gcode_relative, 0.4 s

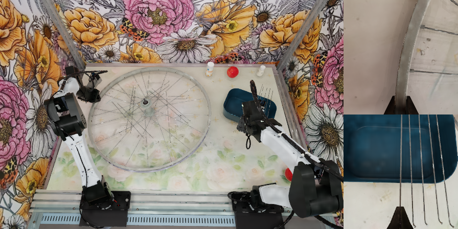R 311 -303 100, 50 -24 -83, -42 -91 1, 1. L 497 436 20, 32 -22 -92, -30 -95 12, 12. Camera -124 29 928, 51 1 -86, 2 -100 -1

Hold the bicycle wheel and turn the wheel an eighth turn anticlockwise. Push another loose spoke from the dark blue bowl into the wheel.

T1 G91 G1 X-11.4 Y5.1 Z9.4 A0.0 B0.1 C0.1 S0.0
T2 G91 G1 X0.0 Y0.0 Z0.0 A0.0 B0.0 C0.0 S7.6
